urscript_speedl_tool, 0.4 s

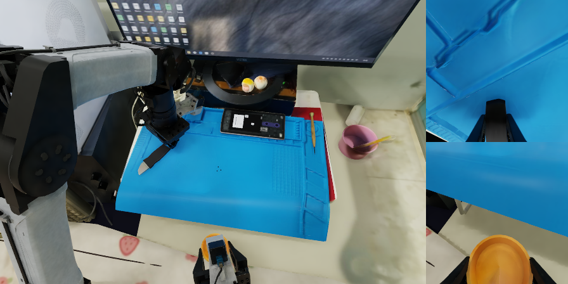R -19 596 94, -22 47 86, 97 3 23, 63. L -133 525 338, -7 100 -3, 72 3 -69, 24. Camera 542, -4 84 54, 100 4 0

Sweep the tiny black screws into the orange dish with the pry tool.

speedl(in_tool([0.000, 0.000, 0.000, 0.00, 0.00, 0.00]), a=5) # right
rq_move(196) # right
speedl(in_tool([0.006, -0.005, -0.044, -0.01, 0.02, -0.01]), a=5) # left
rq_move(255) # left
